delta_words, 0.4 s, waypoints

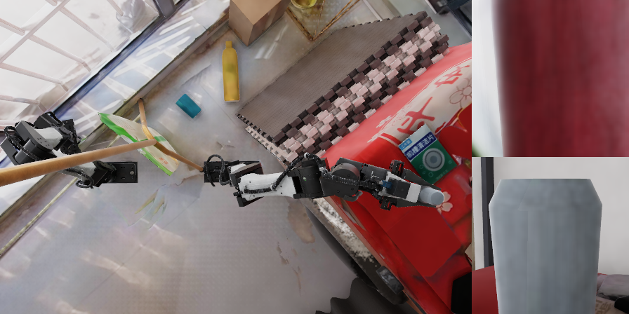R 417 738 -132, 91 -34 -25, -26 0 -96, 31. L -617 1555 -36, -23 97 -7, -21 2 98, 93. Camera 852, 3 100 -7, 100 -3 0

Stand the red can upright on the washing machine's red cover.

R right 3 up 1 away 5 tipnear 1 ccw 1 close 31 L right 7 down 2 near 18 tipnear 5 ccw 1 open 1
